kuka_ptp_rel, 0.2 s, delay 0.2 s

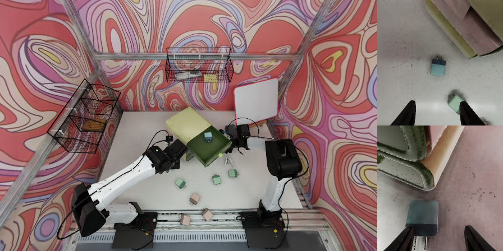R joints 7 112 61 -8 -38 -46, 413 -146 40, 34 67 -66, 90 -44 1, 57. L joints -47 74 65 -62 -23 -42, 232 142 177, 50 4 -87, -1 -100 -4, 51. Camera -129 53 883, 64 0 -77, -1 -100 0

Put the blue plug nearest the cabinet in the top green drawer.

R: GRIP(57.5)
L: PTP_REL {A1 2.91, A2 0.82, A3 -4.46, A4 5.87, A5 2.32, A6 3.69}
L: GRIP(50.4)
